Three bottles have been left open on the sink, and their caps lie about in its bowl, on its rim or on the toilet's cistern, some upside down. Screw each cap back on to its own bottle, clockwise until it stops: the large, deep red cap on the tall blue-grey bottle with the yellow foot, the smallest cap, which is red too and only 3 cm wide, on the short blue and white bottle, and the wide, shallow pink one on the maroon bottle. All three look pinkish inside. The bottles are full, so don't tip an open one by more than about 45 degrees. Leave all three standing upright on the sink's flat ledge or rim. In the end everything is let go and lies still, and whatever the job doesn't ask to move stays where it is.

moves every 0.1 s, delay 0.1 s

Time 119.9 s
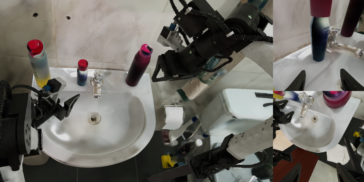C558 R548620324470595498588529538062 L483669330557517580582492443061

L488467488511503503500
L496467496513504504500
L500469500513505505500
L501472502513504505500
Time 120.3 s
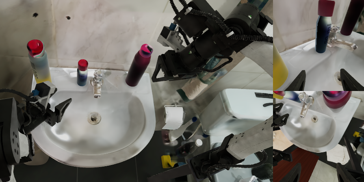C558 R548620324470595498588529538062 L479668325556518581583489445061

L501473503513504505500
L501473503513504505500
L501473503513504505500
L500475503512503504500
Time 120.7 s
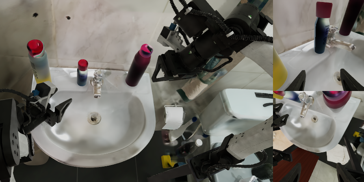C558 R548620324470595498588529538062 L479667325557517580582490444061

L499480503510502503500
L499487503508501502500
L499492503505500502500
L499495503503500501500
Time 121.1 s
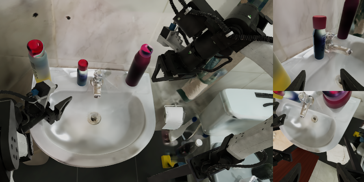C558 R548620324470595498588529538062 L479662325559512580581497441061

L499498502
L499499502
L499500502
L499500502
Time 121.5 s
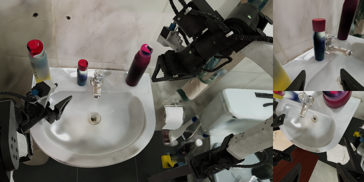C558 R548620324470595498588529538062 L479661325559511580581499441061

hold
hold
hold
hold
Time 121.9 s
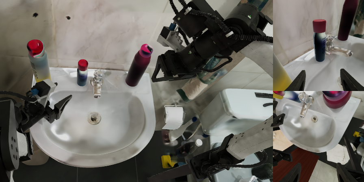C558 R548620324470595498588529538062 L479661326559510580581499441061

hold
hold
hold
hold
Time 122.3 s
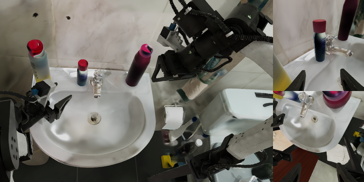C558 R548620324470595498588529538062 L479661326559510580581499441061

hold
hold
hold
hold
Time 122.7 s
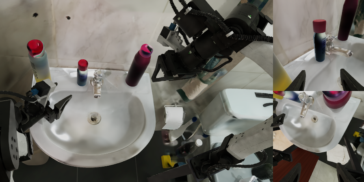C558 R548620324470595498588529538062 L479661326559510580581499441061

hold
hold
hold
hold
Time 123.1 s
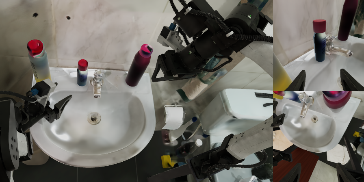C558 R548620324470595498588529538062 L479661326559510580581499441061

done
